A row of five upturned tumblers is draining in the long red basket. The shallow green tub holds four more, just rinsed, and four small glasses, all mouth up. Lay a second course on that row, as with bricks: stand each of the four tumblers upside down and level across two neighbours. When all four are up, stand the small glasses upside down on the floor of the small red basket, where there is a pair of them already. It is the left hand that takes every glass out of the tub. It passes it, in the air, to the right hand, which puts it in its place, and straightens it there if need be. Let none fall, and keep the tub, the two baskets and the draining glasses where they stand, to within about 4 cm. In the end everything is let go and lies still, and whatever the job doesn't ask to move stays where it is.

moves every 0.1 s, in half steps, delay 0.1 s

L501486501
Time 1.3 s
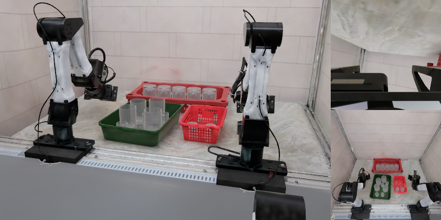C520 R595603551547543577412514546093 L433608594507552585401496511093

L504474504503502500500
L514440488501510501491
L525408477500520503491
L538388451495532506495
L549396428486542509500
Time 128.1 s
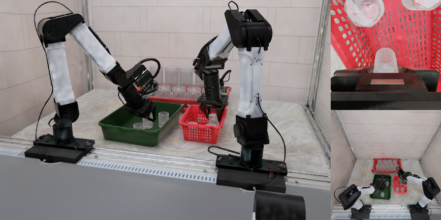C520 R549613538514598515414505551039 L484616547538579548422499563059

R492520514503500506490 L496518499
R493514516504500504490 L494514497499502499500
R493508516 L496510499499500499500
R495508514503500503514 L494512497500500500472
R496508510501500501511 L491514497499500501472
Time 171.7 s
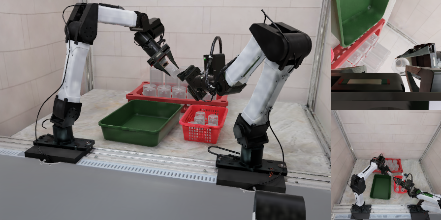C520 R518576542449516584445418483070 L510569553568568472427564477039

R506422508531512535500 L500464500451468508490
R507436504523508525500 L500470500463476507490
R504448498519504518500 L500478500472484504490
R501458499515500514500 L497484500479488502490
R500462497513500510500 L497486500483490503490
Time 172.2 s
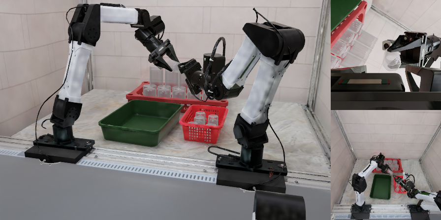C520 R518568543453499588456414475070 L511565553570564468429554454039

R500468497510500510500 L496490502490492505490
R500470500509500508500 L493496502496496504490
R499470499509498508500 L493498502
R499470499509498508500 L493498502
R499470499509498508500 L494498503
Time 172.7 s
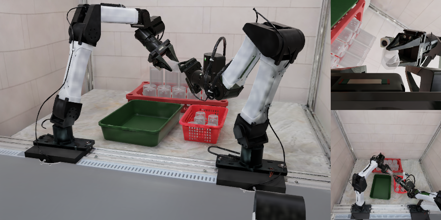C520 R519567543453498588456414474070 L511565553569564467429550450039

R499470499509498508500 L494498503
R499470499509498508500 L494496503
R499472499509498508500 L494498503
R499476499507500507500 L494498503
R500482500506500503500 L494498503
R500486500 L494498503
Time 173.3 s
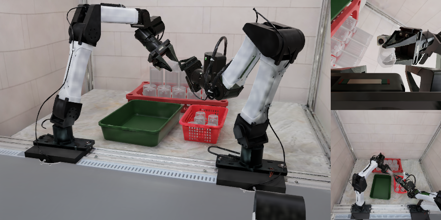C520 R519565543453494588458413472070 L511565553569564467429550450039

R499488499 L494498503
R500488500 L494498503
R500488500 L494498503
R500488500 L494496503
R500488500 L496496504
R500488500 L499496504
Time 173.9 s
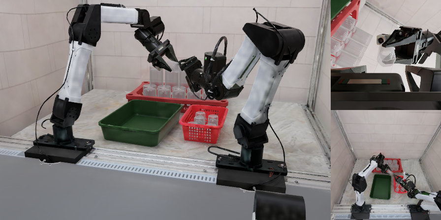C520 R519565543453494588459413472070 L511565553569564466429549450039

R500490500 L500496503
R499492501 L500496503
R499496501 L500496503
R499496501 L500496503
R499496501 L500496503
R499496501 L500496503
R499496501 L500496503
R499496501
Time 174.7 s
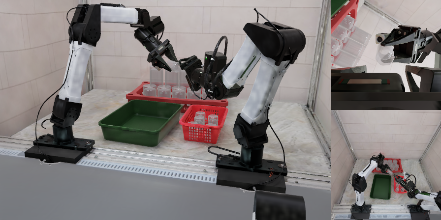C520 R519564543453493588459413471070 L510565553569564467429549449039

R499496501
R499496501
hold
hold
hold
hold
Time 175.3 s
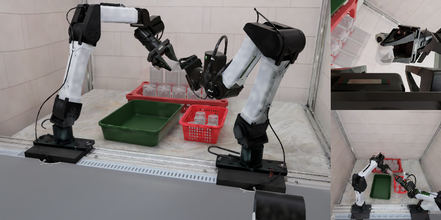C520 R519563543453493588459413471070 L510565553569565467429549449039

hold
R497498506
R496496513500502500500
R487500526501504499500
R478512537498504496500
R482516530498504496500
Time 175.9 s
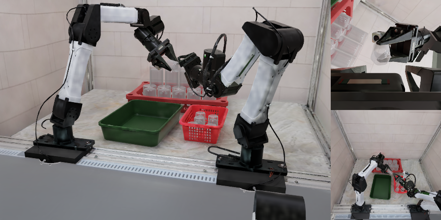C520 R517562546453491588459414470070 L510565553569565467429549449039

R484512526
R485504524
R482504527
R485506524
R492506514
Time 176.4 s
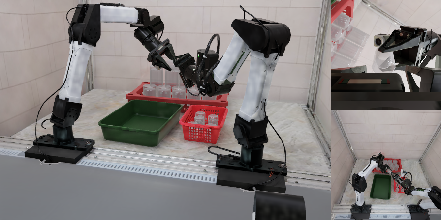C520 R513563552454492588458414470070 L510565553569565467429549449039

R492508512
R492510512
R488512516
R489514514
R495516509496502499500
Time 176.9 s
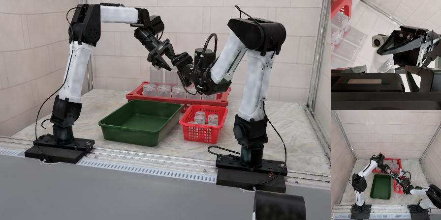C520 R512562554454491588459414470070 L510565553569565467429549449039

R497518503494500497500
R500518500
R500518500
R500518500
R500518500
R500518500
R500518500
R500516500
R500514500
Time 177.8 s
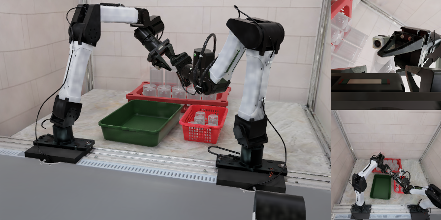C520 R511563555454492588458414470070 L510565553569565467429549449039

R500512500
R500512500
R500510500
R500510500
R500510500
R500510500
R500508500
R500508500
R500508500
R500508500
R500508500
R500506500
R501506499
